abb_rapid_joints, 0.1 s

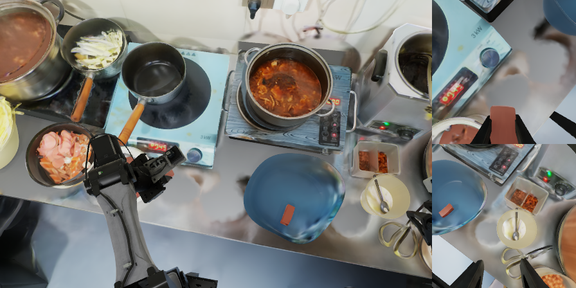R joints -31 76 81 -79 -30 -60, 266 -286 254, 47 31 -83, 55 -83 0, 44. L joints 33 83 66 -66 33 80, 272 302 158, 38 -39 -84, -75 -66 -3, 24. Camera 89 139 1018, 32 5 -95, 17 -99 0
T_ROB_R: MoveAbsJ [-31.0,75.6,81.1,-78.6,-29.9,-59.6], vmax, fine, tool0;
T_ROB_R: g_MoveTo 44.0;
T_ROB_L: MoveAbsJ [32.6,82.7,66.4,-65.8,33.2,79.8], vmax, fine, tool0;
T_ROB_L: g_MoveTo 23.6;

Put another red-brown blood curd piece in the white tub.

T_ROB_R: g_MoveTo 43.9;
T_ROB_L: MoveAbsJ [40.0,88.4,68.7,-64.6,35.9,81.0], vmax, fine, tool0;
T_ROB_L: g_MoveTo 22.2;
